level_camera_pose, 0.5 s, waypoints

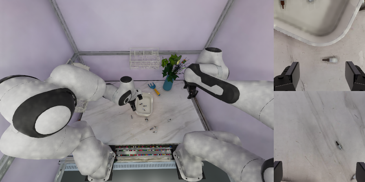R 356 574 455, 0 100 1, 0 1 -100, 85. L -36 751 445, 9 100 1, 34 -2 -94, 54. Camera 893, 0 77 63, 100 0 0
R589644364500600501500501400085 L491688361509600501534498406054

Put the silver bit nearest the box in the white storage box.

L486710354511599504533500406054
